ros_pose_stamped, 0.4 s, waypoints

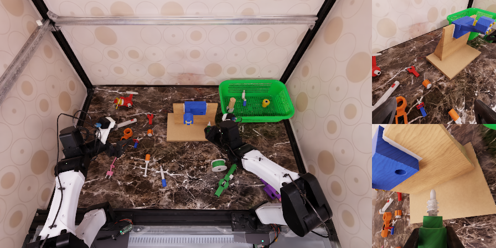R 360 -121 132, 72 39 -58, -13 -74 -66, 27. L 295 246 222, 70 -62 -36, -66 -75 1, 90. Camera -89 -15 912, 53 0 -85, 0 -100 0
right_pose: {position: {x: 0.3602, y: -0.1215, z: 0.1319}, orientation: {x: -0.867, y: 0.194, z: -0.345, w: 0.302}}
right_gripper: {position: 0.0271}
left_pose: {position: {x: 0.2953, y: 0.2458, z: 0.2218}, orientation: {x: 0.773, y: -0.288, z: 0.526, w: 0.205}}
left_gripper: {position: 0.0902}

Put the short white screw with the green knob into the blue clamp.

right_pose: {position: {x: 0.3768, y: -0.0875, z: 0.1569}, orientation: {x: -0.849, y: 0.131, z: -0.358, w: 0.365}}
right_gripper: {position: 0.0000}
left_pose: {position: {x: 0.2951, y: 0.2456, z: 0.2218}, orientation: {x: 0.773, y: -0.289, z: 0.526, w: 0.205}}
left_gripper: {position: 0.0895}
